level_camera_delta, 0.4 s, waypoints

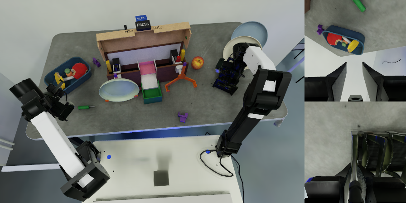R 391 743 505, 3 100 3, 53 -4 85, 9. L -416 596 351, -30 71 64, -63 36 -69, 30. Camera 819, -1 88 47, 100 1 0

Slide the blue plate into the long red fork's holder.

R464500439497500503491 L500500500500500500499
